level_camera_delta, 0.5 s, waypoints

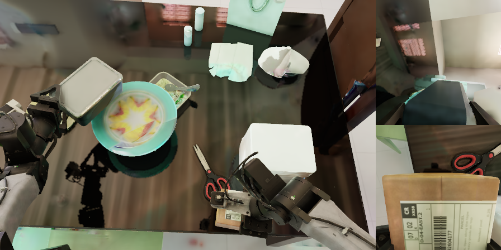R 164 778 139, -17 98 9, 16 -6 98, 80. L -334 697 415, 11 26 96, 13 -96 25, 80. Camera 903, 2 90 44, 100 -2 0

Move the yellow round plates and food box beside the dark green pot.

R561519486493486506487 L562502490487508505461
